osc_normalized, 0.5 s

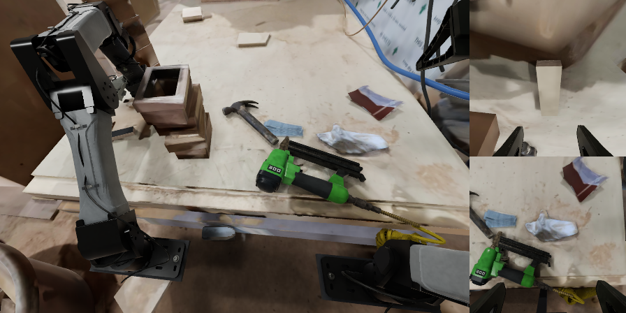R 280 -297 304, 45 0 -89, -2 -100 -1, 92. L 479 367 78, 8 -22 -97, 95 32 1, 56. Camera -21 11 460, 56 9 -82, 10 -99 -5

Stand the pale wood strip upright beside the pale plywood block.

[0.000, 0.000, 0.000, 0.000, 0.000, 0.000, -1.00, 0.004, 0.002, -0.003, 0.000, 0.003, 0.005, -0.21]
